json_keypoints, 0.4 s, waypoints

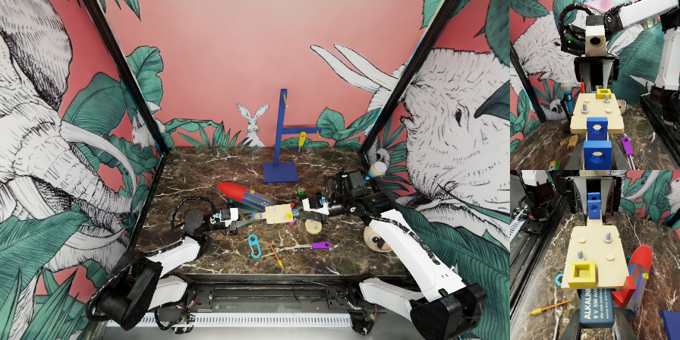R 209 -91 266, 5 89 -45, 96 8 26, 25. L 195 51 266, 5 -98 17, -95 -10 -28, 20. Camera -106 52 886, 62 0 -78, 0 -100 0
{"right": {"points": [203.5, -197.7, 320.3, 187.4, -92.6, 260.2, 231.1, -88.9, 272.0]}, "left": {"points": [188.5, 169.1, 245.4, 175.9, 49.0, 260.1, 213.8, 53.0, 271.4]}}

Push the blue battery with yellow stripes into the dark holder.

{"right": {"points": [203.0, -195.7, 318.9, 199.6, -89.9, 261.5, 218.8, -88.3, 266.8]}, "left": {"points": [188.8, 168.9, 244.8, 185.5, 49.8, 262.0, 204.6, 51.8, 267.6]}}
